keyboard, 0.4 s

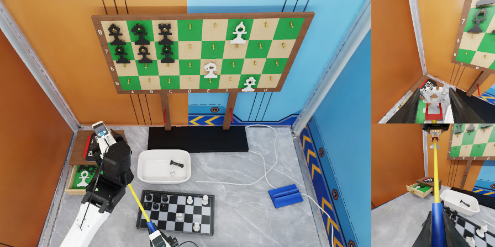R -121 907 195, -52 2 85, 85 -4 52, 18. L -271 697 433, -50 17 85, 86 2 50, 53. Camera 1129, -1 82 57, 100 1 0

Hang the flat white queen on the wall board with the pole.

R> x18 L> x3
